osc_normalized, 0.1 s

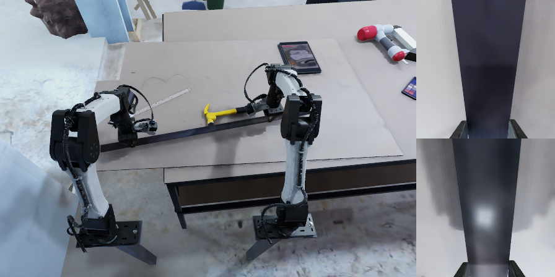R 453 -317 48, -4 0 -100, 98 17 -4, 34. L 352 260 43, -4 0 -100, -98 -17 4, 36. Camera -190 -22 888, 54 -3 -84, -4 -100 1

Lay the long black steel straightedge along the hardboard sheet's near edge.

[0.000, -0.002, -0.004, 0.000, 0.000, 0.000, 0.40, -0.003, 0.001, 0.001, 0.000, 0.000, 0.000, 0.37]
